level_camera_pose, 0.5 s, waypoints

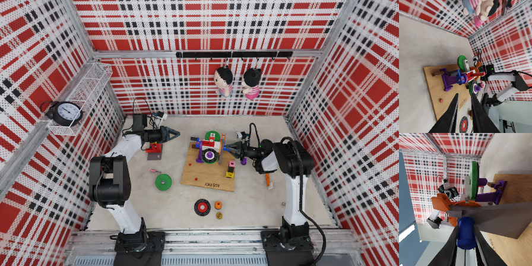R 144 752 525, -98 -3 18, -2 100 8, 26. L -114 665 549, 87 34 35, 46 -80 -39, 23. Camera 880, 0 77 64, 100 0 0
R536688381402497518498600508026 L471666387587534535546420461023

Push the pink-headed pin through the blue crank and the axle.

R536688381402497518498600509022 L459678389568566532571450451023
